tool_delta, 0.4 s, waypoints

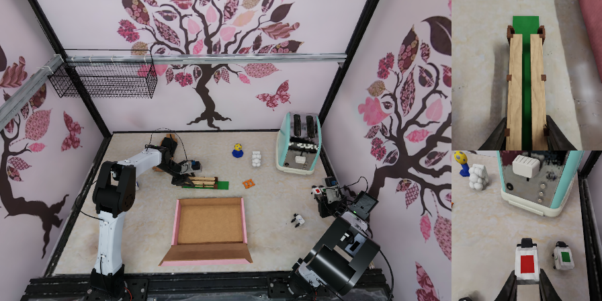R 375 786 443, -20 54 82, 96 -5 26, 23. L -146 851 554, 64 77 -2, -4 0 -100, 39. Camera 879, 0 76 65, 100 0 0

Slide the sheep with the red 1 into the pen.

R524454511518498494487 L500500500500500500481
